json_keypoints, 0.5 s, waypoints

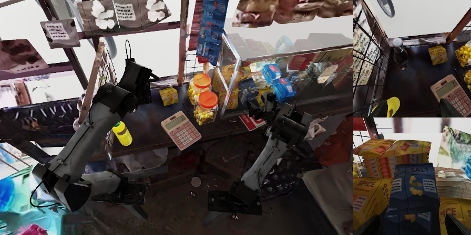R 475 -349 59, 89 44 -11, 44 -90 0, 81. L 296 172 297, 68 15 -72, 20 -98 -1, 64. Camera -168 -7 919, 51 3 -86, 8 -100 1
{"right": {"points": [368.2, -401.9, 72.3, 452.7, -303.8, 59.3, 497.5, -393.9, 59.4]}, "left": {"points": [214.3, 154.5, 383.0, 304.4, 130.7, 296.5, 287.9, 213.3, 297.5]}}

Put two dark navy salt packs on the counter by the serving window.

{"right": {"points": [398.6, -385.7, 75.2, 484.4, -289.1, 62.0, 527.6, -378.9, 61.4]}, "left": {"points": [214.2, 154.5, 383.1, 304.3, 130.6, 296.5, 287.7, 213.5, 297.6]}}
